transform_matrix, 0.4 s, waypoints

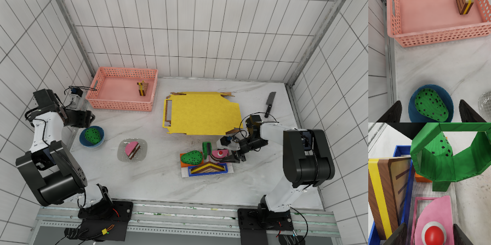R 238 -145 56, -12 77 -63, 99 15 -1, 51. L 333 437 161, 64 -9 -77, -14 -99 -1, 74. Camera -145 0 856, 56 3 -83, 5 -100 1
right matrix: -0.092 0.988 -0.124 0.238 0.621 0.155 0.769 -0.145 0.779 -0.006 -0.628 0.056; gripper: 0.051
left matrix: 0.759 -0.141 0.636 0.333 -0.112 -0.990 -0.086 0.437 0.641 -0.006 -0.767 0.161; gripper: 0.074

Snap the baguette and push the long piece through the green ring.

right matrix: 0.167 0.985 -0.033 0.262 0.745 -0.104 0.659 -0.224 0.646 -0.135 -0.752 0.096; gripper: 0.052
left matrix: 0.759 -0.145 0.635 0.333 -0.115 -0.989 -0.088 0.436 0.641 -0.006 -0.767 0.160
